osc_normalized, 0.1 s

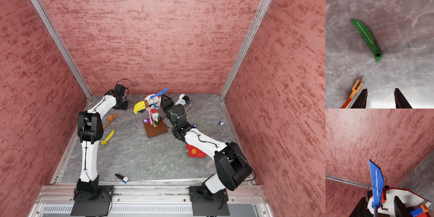R 424 -70 315, 94 34 0, 12 -33 -94, 35. L 549 244 82, 42 10 -90, -1 -99 -12, 36. Camera -124 -60 889, 64 0 -77, 0 -100 0

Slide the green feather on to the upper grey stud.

[0.000, 0.000, 0.000, -0.001, 0.000, -0.005, 0.24, 0.033, 0.003, -0.017, 0.000, -0.006, 0.006, 0.18]
